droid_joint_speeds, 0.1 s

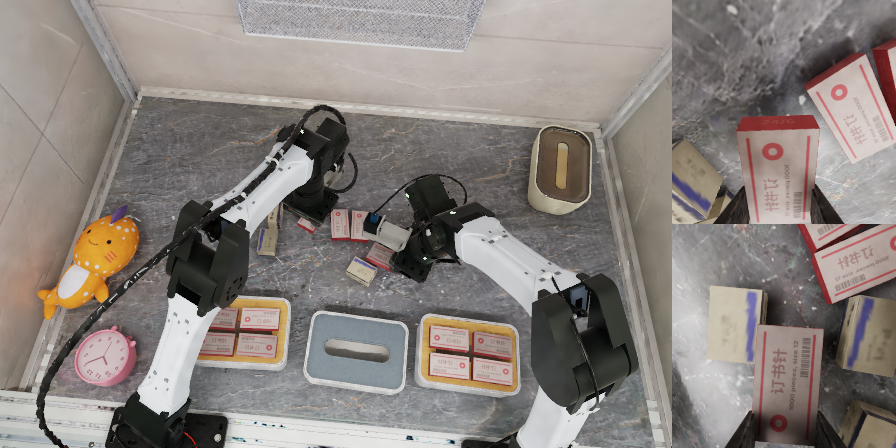R joints 28 111 77 -42 -14 -39, 342 -81 53, 9 32 -94, 93 -37 -4, 38. L joints -26 137 121 -74 -1 0, 421 104 51, 0 2 -100, -41 -91 -2, 38. Camera -25 29 917, 45 2 -89, 9 -100 2

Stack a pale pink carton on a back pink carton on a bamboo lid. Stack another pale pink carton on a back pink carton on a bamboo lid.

[-0.60, -0.62, -0.35, -0.55, -0.29, -1.40, 0.77, 0.03, -0.98, -1.24, 0.23, 0.02, 1.82, 0.76]
